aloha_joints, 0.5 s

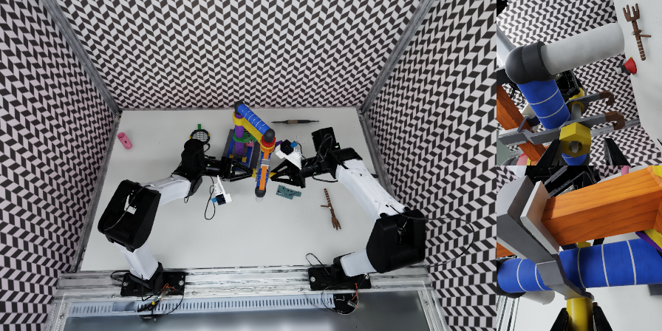R joints 12 87 66 -45 -61 -45, 284 -92 211, 1 89 -46, 95 -14 -27, 20. L joints -24 104 52 45 75 115, 298 -10 206, -16 -99 -3, 31 -2 -95, 37. Camera -92 19 943, 49 -3 -87, -3 -100 2
[-0.420, 1.817, 0.912, 0.791, 1.302, 2.000, 0.39, 0.215, 1.513, 1.160, -0.787, -1.059, -0.794, 0.21]

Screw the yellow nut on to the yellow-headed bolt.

[-0.427, 1.818, 0.927, 0.791, 1.304, 2.014, 0.40, 0.215, 1.513, 1.160, -0.787, -1.060, -0.794, 0.00]
